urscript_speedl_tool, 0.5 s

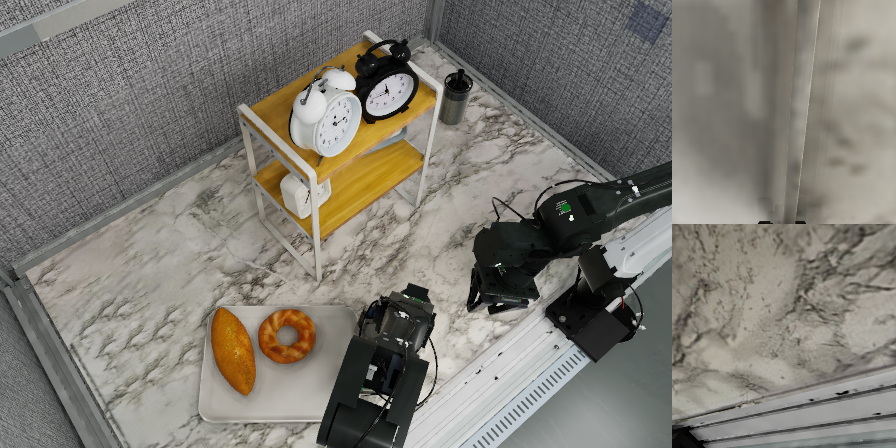R 252 945 425, -33 93 -17, 94 34 4, 40. L 39 1041 309, -34 93 -15, 94 35 5, 9. Camera 1062, 0 85 53, 100 0 0

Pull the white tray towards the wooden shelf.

speedl(in_tool([0.000, 0.000, 0.000, 0.00, 0.00, 0.00]), a=5) # right
rq_move(148) # right
speedl(in_tool([-0.002, 0.001, 0.000, -0.01, 0.00, 0.00]), a=5) # left
rq_move(193) # left
